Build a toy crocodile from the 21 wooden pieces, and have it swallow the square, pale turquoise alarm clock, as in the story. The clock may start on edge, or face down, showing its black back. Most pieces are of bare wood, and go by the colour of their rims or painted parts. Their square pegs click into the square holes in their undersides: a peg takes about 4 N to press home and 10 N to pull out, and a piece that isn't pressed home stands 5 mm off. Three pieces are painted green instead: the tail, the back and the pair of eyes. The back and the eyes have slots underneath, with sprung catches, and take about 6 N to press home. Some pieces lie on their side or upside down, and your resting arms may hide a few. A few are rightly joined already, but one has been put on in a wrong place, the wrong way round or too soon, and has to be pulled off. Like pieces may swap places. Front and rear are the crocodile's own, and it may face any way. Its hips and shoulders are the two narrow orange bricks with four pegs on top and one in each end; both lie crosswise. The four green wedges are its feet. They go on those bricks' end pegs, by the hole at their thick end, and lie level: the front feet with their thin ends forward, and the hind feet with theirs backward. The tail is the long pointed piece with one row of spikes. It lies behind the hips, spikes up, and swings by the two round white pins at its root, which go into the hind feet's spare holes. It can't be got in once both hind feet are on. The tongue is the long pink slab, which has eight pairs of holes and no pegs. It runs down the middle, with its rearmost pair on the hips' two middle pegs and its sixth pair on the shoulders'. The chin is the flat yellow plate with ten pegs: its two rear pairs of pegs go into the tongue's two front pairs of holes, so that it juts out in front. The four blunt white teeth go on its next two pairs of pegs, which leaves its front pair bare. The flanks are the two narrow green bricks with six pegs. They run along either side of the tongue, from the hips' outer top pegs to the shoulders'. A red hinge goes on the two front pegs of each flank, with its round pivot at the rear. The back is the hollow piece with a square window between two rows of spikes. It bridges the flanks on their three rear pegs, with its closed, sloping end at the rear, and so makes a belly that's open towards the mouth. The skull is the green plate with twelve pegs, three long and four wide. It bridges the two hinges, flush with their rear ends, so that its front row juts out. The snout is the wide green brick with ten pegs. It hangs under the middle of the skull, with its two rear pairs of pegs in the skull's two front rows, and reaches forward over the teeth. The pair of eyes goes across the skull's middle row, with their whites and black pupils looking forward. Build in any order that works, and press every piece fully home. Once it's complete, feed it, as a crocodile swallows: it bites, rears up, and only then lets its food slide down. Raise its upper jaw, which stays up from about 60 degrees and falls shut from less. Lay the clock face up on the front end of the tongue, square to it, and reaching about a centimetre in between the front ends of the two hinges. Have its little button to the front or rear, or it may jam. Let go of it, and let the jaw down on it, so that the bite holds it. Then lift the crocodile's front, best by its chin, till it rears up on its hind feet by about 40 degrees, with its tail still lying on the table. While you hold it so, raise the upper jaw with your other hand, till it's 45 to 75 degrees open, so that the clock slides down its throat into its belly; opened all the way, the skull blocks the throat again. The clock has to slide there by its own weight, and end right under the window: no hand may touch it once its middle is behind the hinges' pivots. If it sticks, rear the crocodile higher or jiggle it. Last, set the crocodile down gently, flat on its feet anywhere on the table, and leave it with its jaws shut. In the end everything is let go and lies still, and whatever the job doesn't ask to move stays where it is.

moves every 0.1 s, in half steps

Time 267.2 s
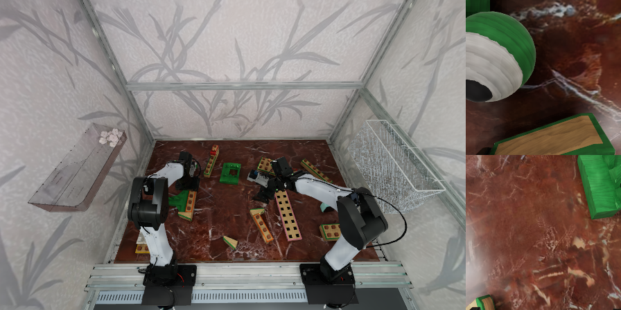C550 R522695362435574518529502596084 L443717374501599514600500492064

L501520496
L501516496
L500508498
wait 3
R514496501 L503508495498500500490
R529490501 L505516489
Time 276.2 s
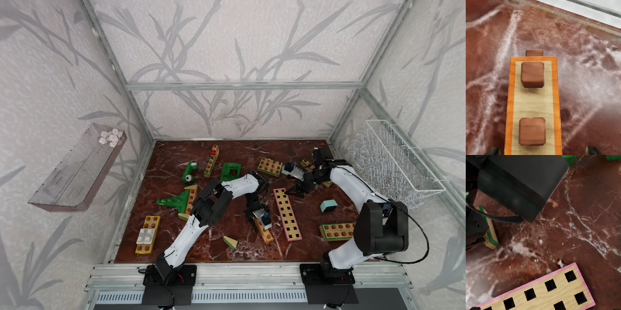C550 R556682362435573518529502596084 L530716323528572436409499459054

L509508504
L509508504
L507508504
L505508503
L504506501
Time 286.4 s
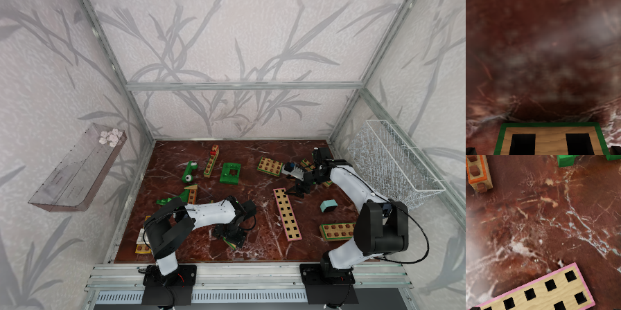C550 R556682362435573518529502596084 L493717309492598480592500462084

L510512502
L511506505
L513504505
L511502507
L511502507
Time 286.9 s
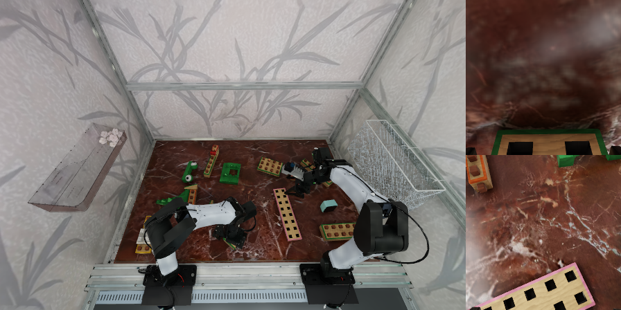C550 R556682362435573518529502596084 L493718309492598480593500462084

L509502504
L505500503
L504500501
hold
L500500500500500500460
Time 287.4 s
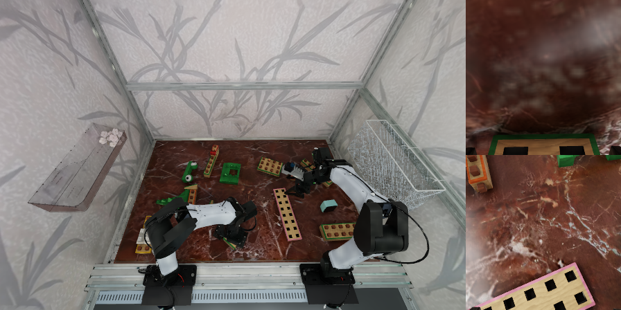C550 R556682362435573518529502596084 L494718310494598481593499463076

L500500500500502500460
L500500500500502500460
L500498500500502500460
L500498500500500500460
L500498500500502500460
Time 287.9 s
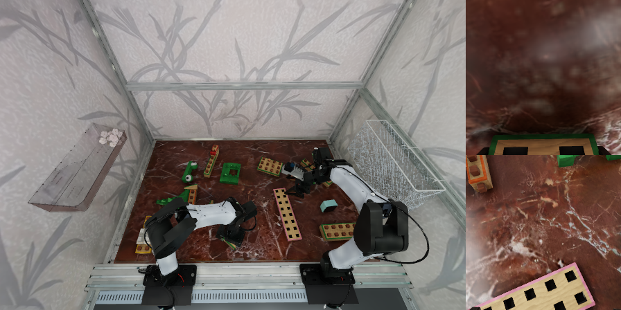C550 R556682362435573518529502596084 L494718310494598481593499463063

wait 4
L500490500
L500480500
L500456502496492499490
L502432507495484495490
L515408524492462484490
L522392538487440476490
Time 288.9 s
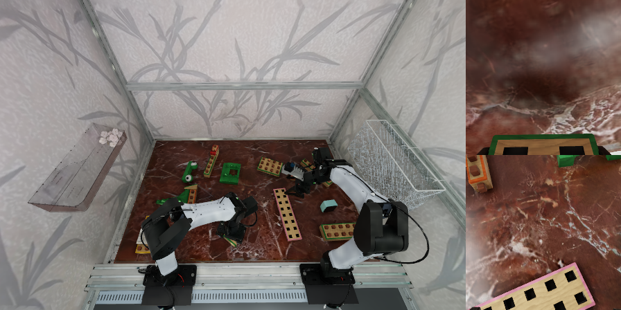C550 R556682362435573518529502596084 L495710312497598480595497470063

R492490498499506498500 L531384561483422467490
R484482496497514497500 L536384571482414463490
R475462500489546495494 L539384577481414458490
R466440504483574494494 L543384578480416456490
R459416509485598503492 L544380583478420454490
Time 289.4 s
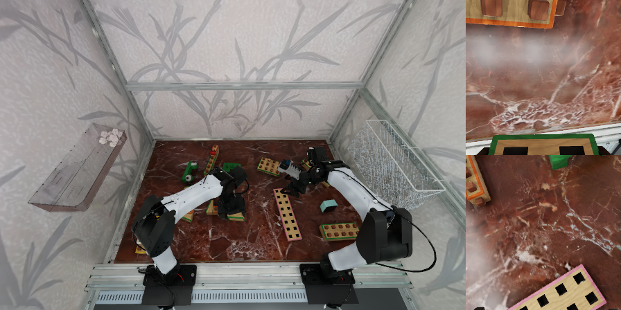C550 R551678361441577524545508589077 L502691330529594481595475521063

R457406516487612513495 L545378585478422454490
R454400520493614529492 L545378587477426451490
R450394521498610543495 L544382589475430451490
R446386520504604559493 L543388593473434452490
R444382517507600572495 L542390597473438450490
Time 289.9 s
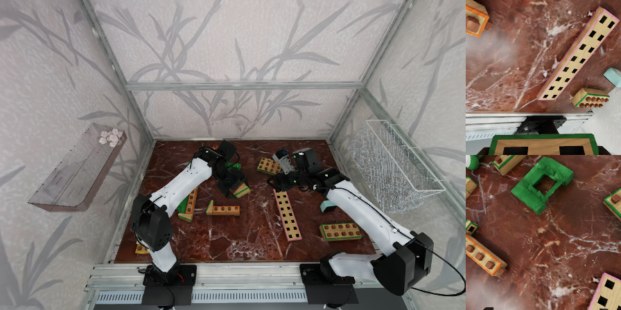C550 R538662359450570550583523551066 L508670348558581492567458561063

R443378513505592588492 L539392594479444452490
R442374511505586598495 L536394591483452453490
R442380511503572597493 L527414575491466463490
R440388508504558596500 L518434560496480472490
R451418517505540571500 L512458536498490481490
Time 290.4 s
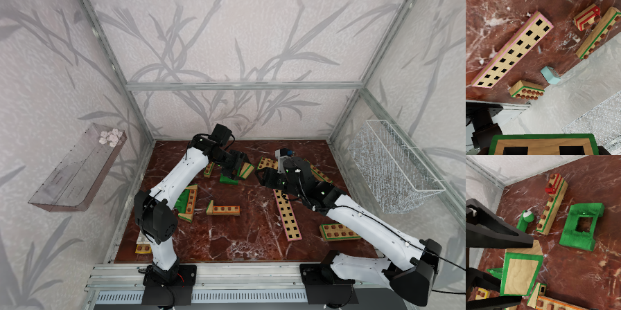C550 R525648356445548568576562518055 L513657362572569503541453578063

R458446521507524549500 L509470523501494486490
R475466527508516527500 L505476514501496488490
R481488526507508512500 L505476512503498488490
R491490520507506506500 L505476512503498488490
R496482516509506506500 L505476512505500489490
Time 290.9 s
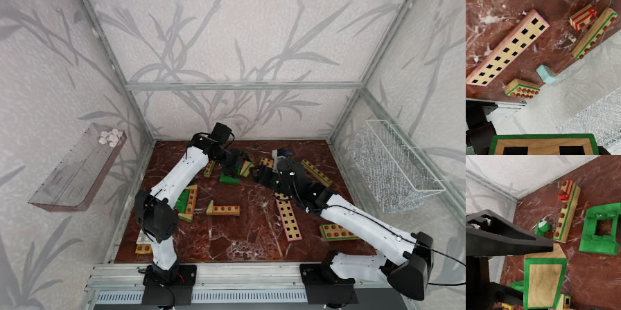C550 R521648358444544571570570513055 L513656363573568504539454579063

R499476512511506507500 L505478512505500489490
R499474512511506507500 L504482509504500491490
R499474512511506507500 L503486505503500495490
R499474512511506507500 L501490502
R500478510509504506500 L500494500
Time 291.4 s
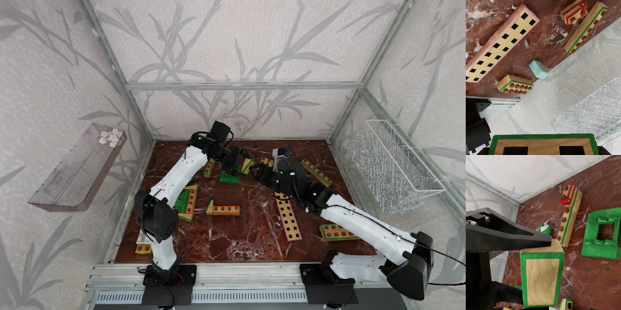C550 R521646359445541572569571513055 L514654364576565505537451579063

R499484506507504506500
R500490502
hold
hold
hold
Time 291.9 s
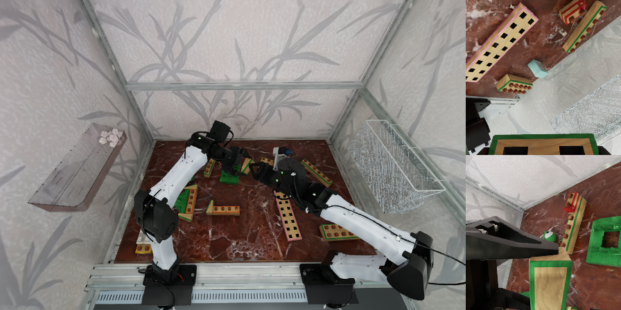C550 R520644359445538574568572514055 L514654364576565505537450579063

hold
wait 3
R495502505498500500500
R488506514498502500500
R477510525
R468514538496502499500
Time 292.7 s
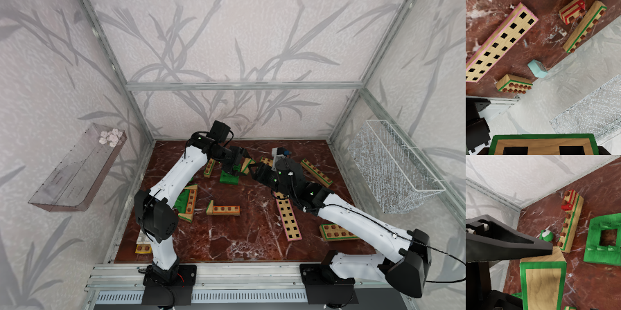C550 R519648361446540574569571512055 L514654364576565505537450579063

R465508541
R468496540
R478490532
R483490527503502503500
R487486521
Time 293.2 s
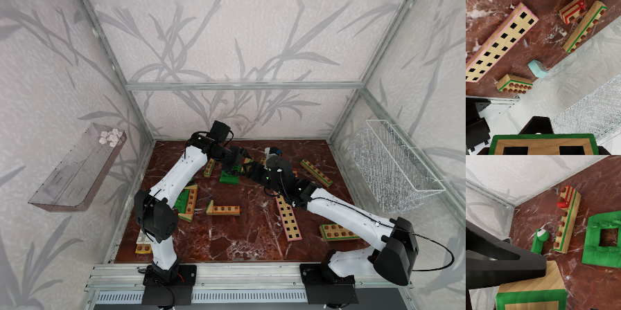C550 R515652365447543573570570510055 L514654364576565505537451579063

R490484516
R494482515
R497482514
R497482514
R495482513
